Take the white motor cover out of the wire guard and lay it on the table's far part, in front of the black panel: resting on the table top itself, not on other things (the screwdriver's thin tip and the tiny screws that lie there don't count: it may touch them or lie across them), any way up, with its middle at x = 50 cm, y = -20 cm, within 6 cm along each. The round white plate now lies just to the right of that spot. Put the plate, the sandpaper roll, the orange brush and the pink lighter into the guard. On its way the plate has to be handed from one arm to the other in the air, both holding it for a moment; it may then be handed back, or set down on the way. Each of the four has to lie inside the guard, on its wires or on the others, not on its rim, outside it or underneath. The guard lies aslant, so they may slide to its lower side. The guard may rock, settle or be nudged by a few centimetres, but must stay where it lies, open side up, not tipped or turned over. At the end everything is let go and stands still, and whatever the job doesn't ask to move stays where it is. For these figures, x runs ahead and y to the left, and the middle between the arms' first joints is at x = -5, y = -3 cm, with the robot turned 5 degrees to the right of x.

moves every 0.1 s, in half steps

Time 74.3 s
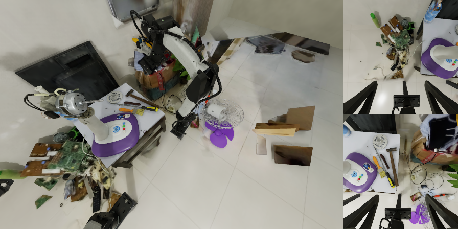C560 R473600381463589526561503579094 L369595238461587529560500580094

R477514501
R454528504500496500500
R427546507500494500494
R409556516500496500494
R389566520501496501493
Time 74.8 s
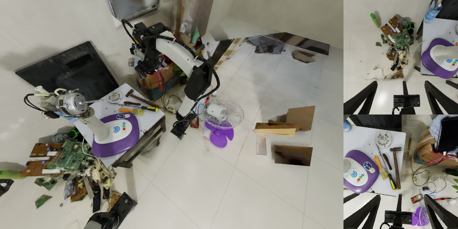C560 R463607380464591521555503583088 L369595238461587529560500580094

R375568523504498504500
R366572525506498505493
R361572527506498505495
R360572529506498505493
R359572527506498505495
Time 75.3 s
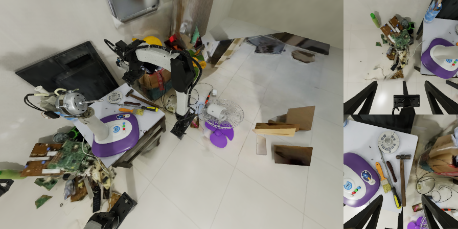C560 R438626382466593517549501587077 L369595238461587529560500580094

R356564527508496509493
R350552528508496512495
R350548528509496514493
R351550526508496512500
R367552521506496508495
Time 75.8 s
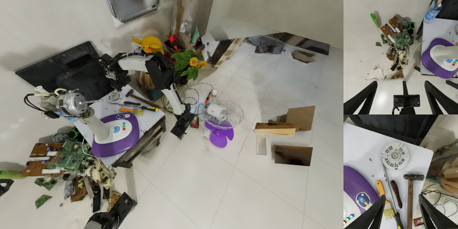C560 R412642385464592517543500590067 L369595238461587529560500580094

R381548517505496507500
R399540515503496505500
R412534513503498505500
R444520506
R472510502
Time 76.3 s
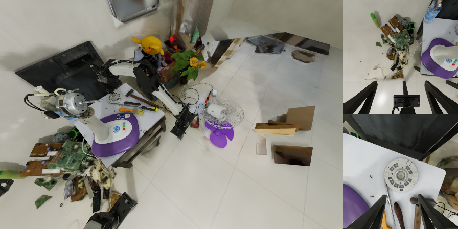C560 R395651388462591517539500592065 L369595238461587529560500580094

R491502498
R493498502
R492500501
R493500502
R494502500
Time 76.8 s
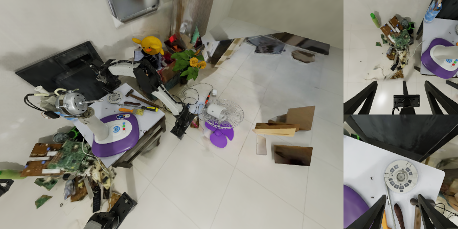C560 R394650388460590518540499592065 L369595238461587529560500580094

R500508497
R501510496
R503506497
R504502498
hold
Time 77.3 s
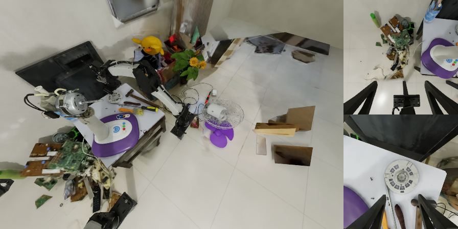C560 R393651388461591517540500592065 L369595238461587529560500580094

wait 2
R497512503
R490526505
R483544507
R475556510
R468554515
R464544516503500508500
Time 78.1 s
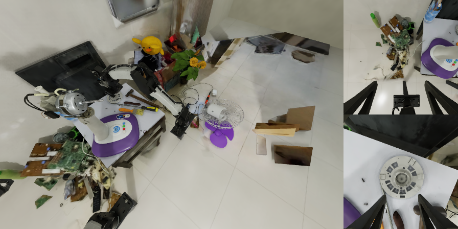C560 R393661388466593515540500592065 L369595238461587529560500580094

R466522515505498510500
R466510515505498512500
R466506515505498512500
R467506513505500510500
R470510513505500510500
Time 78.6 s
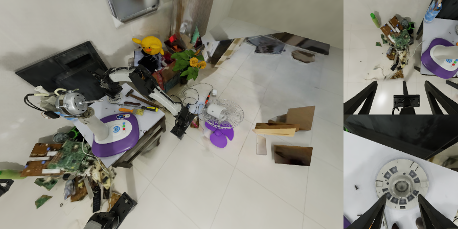C560 R390666389465592516540500592065 L369595238461587529560500580094

R474512512503498508500
R478512510503498508500
R478508510503498508500
R476508509503498508500
R475508510503498508500
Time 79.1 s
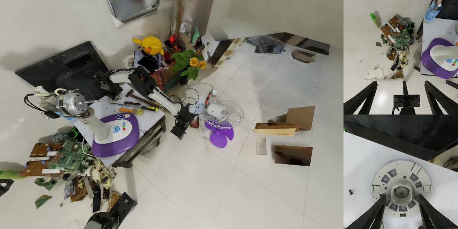C560 R389669390465592516540499592065 L369595238461587529560500580094

R475504510503498508500
R479504508502498507500
R485504505503498505500
R488504505
R489504504
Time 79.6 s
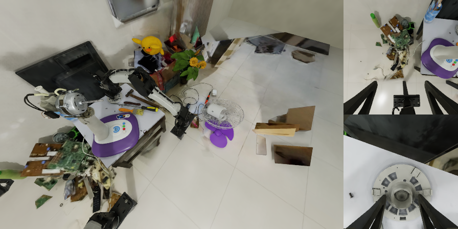C560 R387669390464592516540499592065 L369595238461587529560500580094

R489504504
R490504505
R493504502
R497504500
R500504500
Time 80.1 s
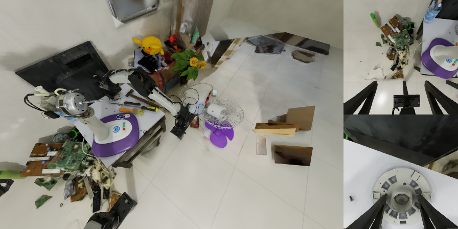C560 R386669391462591517540499592065 L369595238461587529560500580094

R501504499
R504504498
R504504498
R504504498
R504504498
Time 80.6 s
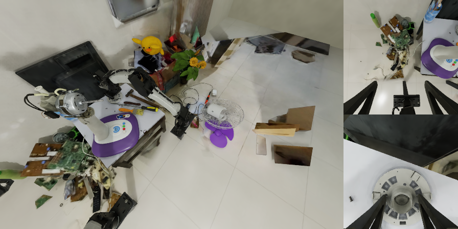C560 R386669391461591518540499592065 L369595238461587529560500580094

R504504498
R504504498
R504504498
R504504498499500499460
R504504498499500499460
R506504500499502499460
R507504501500502497461
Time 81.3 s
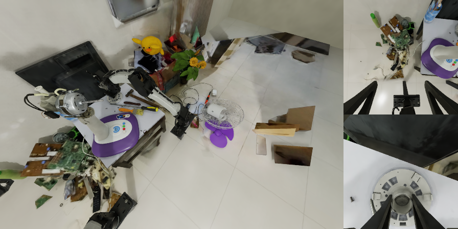C560 R385669391461590517539500592039 L369595238461587529560500580094

R507504501500502497461
R507504501500502497461
R508490499 L519506512501510511500
R508476499 L537514522503520521500
R511454496 L562516533502534537500
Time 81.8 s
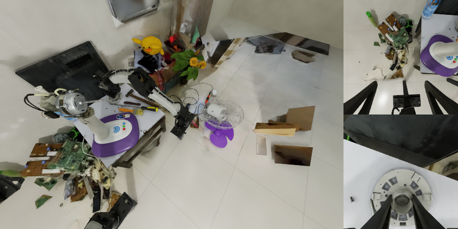C560 R385669391461590517539500592039 L374600240462587531565501576094

R515432495 L571502541508542552500
R529406488499496499490 L575498551510550565500
R541384480500492503490 L576502556512552572500
R564366466501480508490 L573504562512554574500
R577352456502470515490 L570500562515550577500
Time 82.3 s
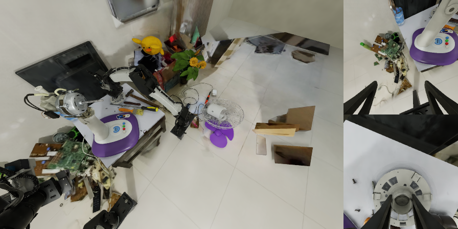C560 R396665386468594513535499594039 L397608251454571553587525543094

R586350445503458527490 L566496564518546577500
R590362443505450534490 L566492561520544577500
R594380439504442538490 L563492561523540574500
R589388435504438541490 L563488558526538573500
R586396429504434544490 L567484560528538570500
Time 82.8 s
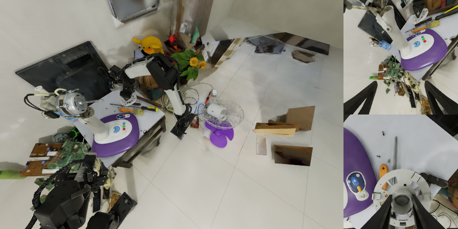C560 R420654374463593502511502599039 L416616262458551575582558507094

R589400426504432544490 L572482561530540569500
R592410423503432542490 L576482567531542565500
R597418420503432542490 L581482574531544562500
R607428415501430538490 L584484590528548559495
R618438409499430534490 L590490603526552558495
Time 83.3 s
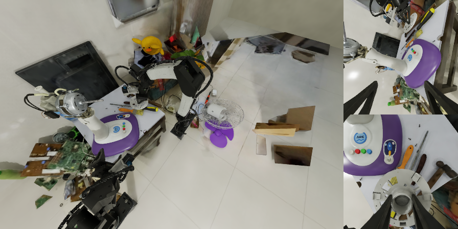C560 R447646360452586485470500596039 L435626276472530591545588484091

R612444409498434530490 L595492622527558554490
R608452408496436526490 L598490634530564551493
R595456413494444524490 L596482646534566546489
R586460421493450520490 L600472650537570543492
R556462437491464519490 L600450647542568537490
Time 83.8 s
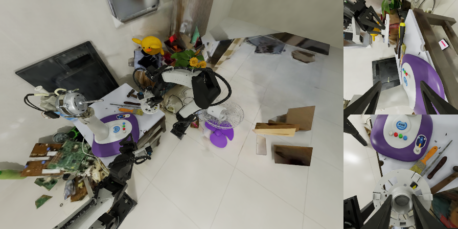C560 R466643349452583471443495582040 L449646300495533594502594467076

R528464453491476516490 L598432645546566533493
R510466464491484513490 L587432625543558527492
R504466471491492513490 L574450603534550528495
R500466476491496513490 L552456565527536518500
R499466477491498513490 L534456538523524510500
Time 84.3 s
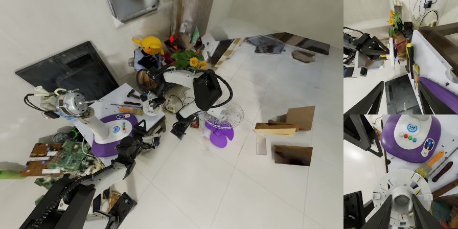C560 R469642346452581466436495577040 L461645319518524595479596480067

R497470482492498512490 L518458519519514503500
R498476487493498507490 L511460515517508499500
R495484493 L507464517514506499500
R494488500 L505466515513504498500
R493490505 L504470514513504498500
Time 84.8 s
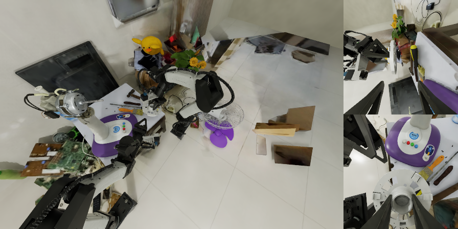C560 R469639343450578462436496577040 L463641321522520596477596486067

R495492506 L502480510508502497500
R496496504 L502490504
R497500503
hold
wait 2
L504498511
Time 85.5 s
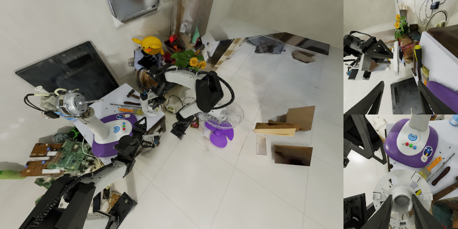C560 R469638344449578463436495577040 L463639322523516596478597489067

L509498524
L512498537497500497500
L512508537
L510518528491500498500
L508528521487500499500
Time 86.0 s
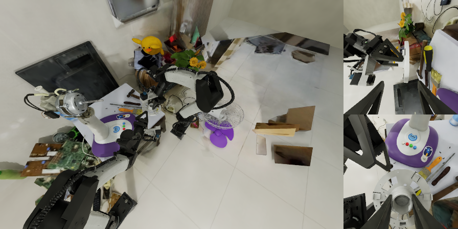C560 R469638344449578463436495577040 L465634329524511597479598494067

L507534517486500501500
L507532517486500501500
L505530515487500499500
L503532508487500499500
L503532508487500499500
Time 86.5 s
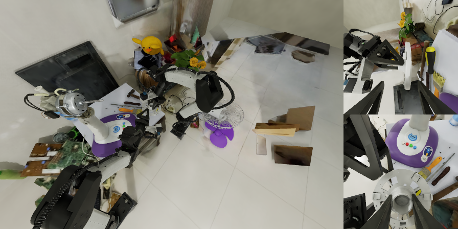C560 R469638344449578463436495577040 L466635333524511597479598494067

L504532511487500499500
L504530514487500499500
L502530510487500499500
L500532503484500500500
L499532499484500500500
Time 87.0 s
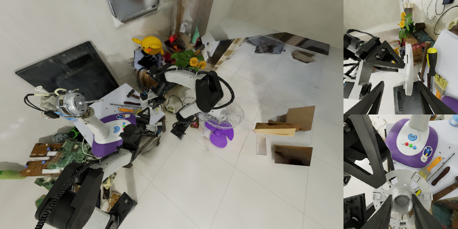C560 R469638344449578463436495577040 L467635335524511596479598494067

L499532499486500501500
L497530497487500499500
L497528497487500499500
L497524497490498499500
L500518497493498499500
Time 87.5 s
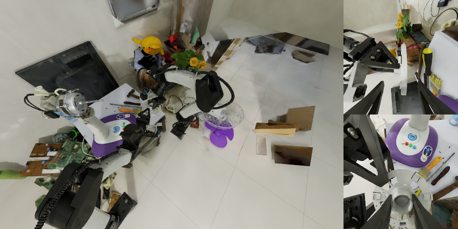C560 R469638344449578463436495577040 L467637335524515596479597490067

L501512499
L500506500
hold
hold
hold
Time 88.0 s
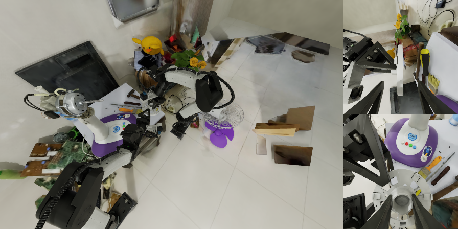C560 R469638344449578463436495577040 L467639335524517596480597488067

L501496499501500501460
L501496499501500501460
L501496499501500501460
L501496499500500500472
L501496499500500500482
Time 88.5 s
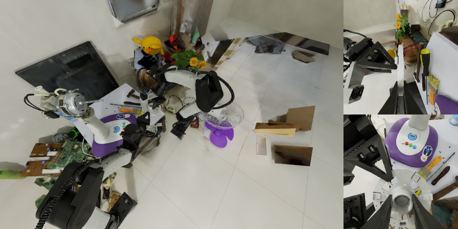C560 R469639344449578463436495577040 L467639335524517596480597488009

L500498500500500500492
L500498500500500500492
R500500500500500500517 L500498500500500500492
R500500500500500500517
R500500500500500500516
L500494500
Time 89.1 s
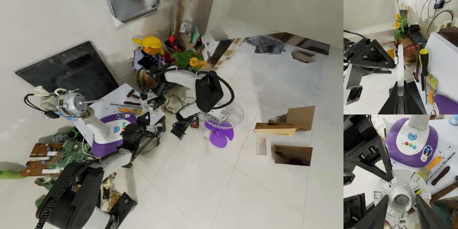C560 R469639344449578463436495577055 L467640334524518595479597487009

L500492500
L500492500
R503484503 L500492500
R504470504501502499500 L500492500
R495458512501508493500 L500492500
R490458515499516483500 L500492500
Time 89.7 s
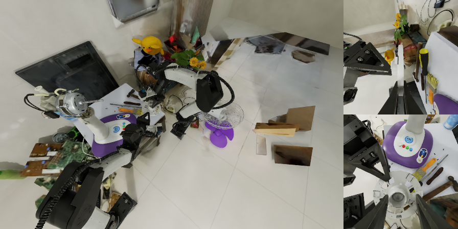C560 R467633346447578466438491578056 L467640334524518596479597487009

R469466526500530470500 L493486475
R455476533499540459500 L487480451
R436490545501554448500 L479474421
R426502557503566442500 L476462404
R419524565508572440500 L469454387507500498492
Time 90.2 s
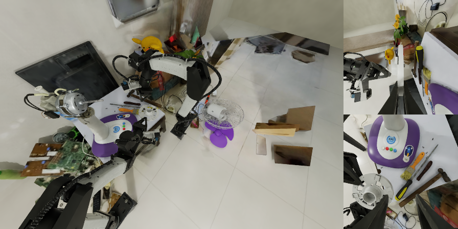C560 R451628354460589479456501590056 L463637323523519595479597486009

R422540570510574440500 L465456376
R425562576512572441493 L463460366
R427576577512568444493 L465466365
R434588572511560448492 L468482376
R440592567511554454495 L472500387490500502492
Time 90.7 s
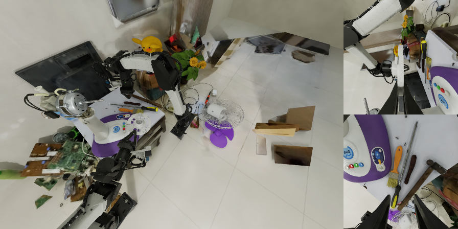C560 R429641368484598494493505600046 L456622297524508597482598496009

R455580554510546458495 L473520404485500505492
R466568545509538463500 L475536414481500507492
R490542526507526471500 L484550443478500507492
R515522510504514477500 L491560471478500507492
R530508500503508481500 L498564490478500507492
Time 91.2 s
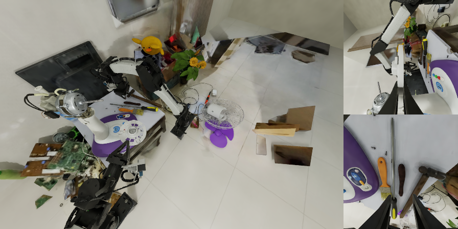C560 R420651375495600498513503599043 L453618285525507597482598497009

R525504498503504484500 L498558493479500506492
R521504500503502487500 L500548494485500505492
R520504499503500487500 L500540494488500505492
R517506499502498489500 L498530496492500503492
R511506499501498493500 L500518497
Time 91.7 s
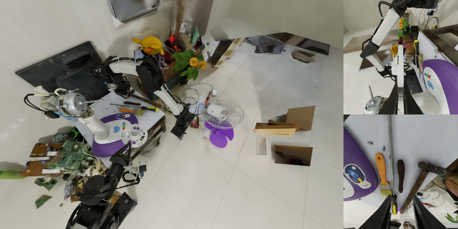C560 R423650375500600499514501599043 L453625284524516596480597489009

R506508500 L500506500
R503508500
R503508500
R501506499
hold
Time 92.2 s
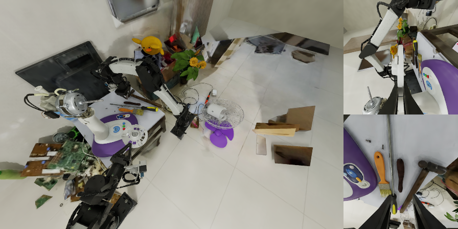C560 R423651375501600500514500599043 L453625284524517596479597488009

hold
hold
hold
hold
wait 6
R501514501
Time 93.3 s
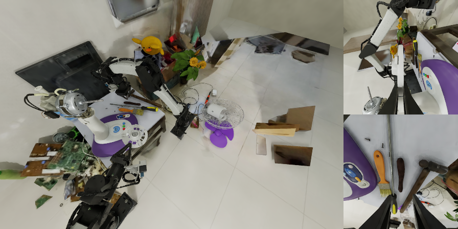C560 R424651375502600499514500599043 L453626284524517596479597488009

R504528501
R507544504501502501500
R501542508505504507500
R494538513506504511500
R487530515507504514500
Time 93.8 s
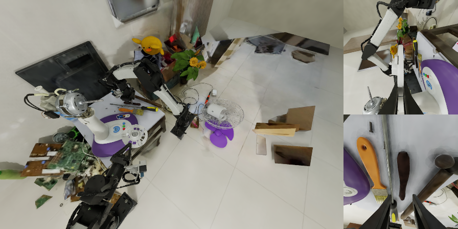C560 R429664373508600497514502599043 L453626284524517596479597488009

R481508515507502517500
R478502516507502517500
R481502515507502514500
R482498514505502512500
R485498514506502511500
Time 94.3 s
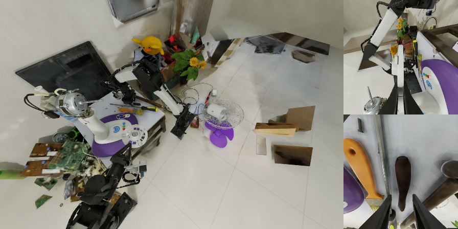C560 R428669373506600498513501599043 L453626284524517596479597488009

R487500512505502510500
R489502512503502508500
R488500511503502508500
R489502512503502508500
R491506510503502505500
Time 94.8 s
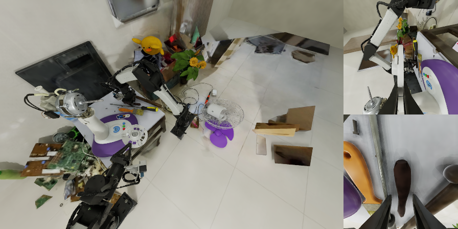C560 R427672373504600499513501599043 L453626284524517596479597488009

R494506510503502505500
R492502509503502505500
R495500509
R495500509
R495500509
R495500509
R496500507
R496500507
R496500507
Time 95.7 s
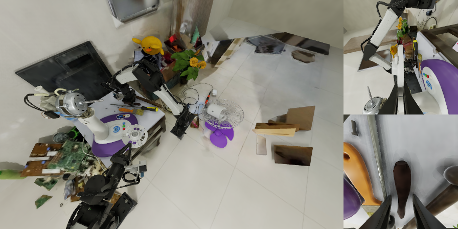C560 R427672373503600499513501599043 L453626284524517596479597488009

R496500507
R496500507
R496500507
R496500507
R496500507
R496500507500502503460
R496500507500502503460
R497500503500502503479
R500500503499502501484
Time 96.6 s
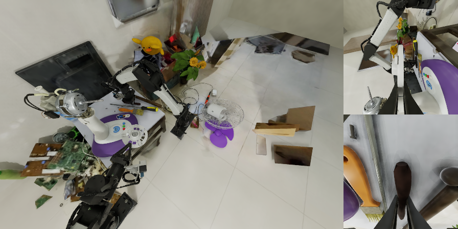C560 R426672374502600500514500599017 L453625284524517596479597488009

R501500501500502500484
R501500501500502500484
R501480501
R501458501
R507434507500504500490
R516410512501508501490
R538392520502516504490
R558382525502522504490
R591386533503536505490
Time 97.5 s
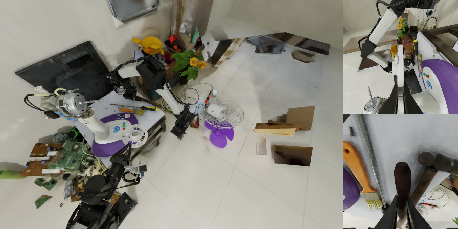C560 R431663380501600501522499598017 L453625284524516596479597489009

R623406533502544504490
R652434527501554501490
R658446527502560504490
R650454526505564507490
R637456533509568511490
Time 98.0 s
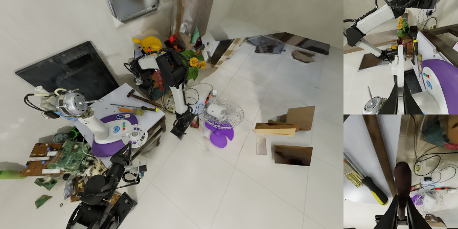C560 R464655386502600500556499583017 L453625284524516596479597489009

R626468539513570512490
R622478546515574510490
R617492555515578510490
R613500568516580509490
R612508572517582507490
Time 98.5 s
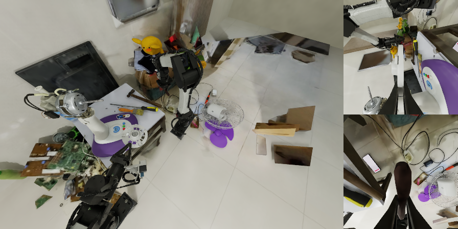C560 R493657395500600503590499543017 L453625284524516596479597489009

R612512575519584506490
R618514569520584504490
R624518564521586503490
R632522553518586500490
R637526544518586497490
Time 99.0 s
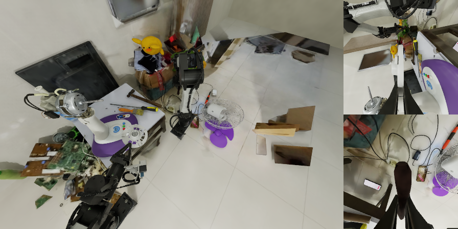C560 R517662404500600509600500492017 L453625284524516596479597489009

R642530529517586496490
R647534515515586495490
R647534496514586493490
R647532488514586491490
R643532471514586491490
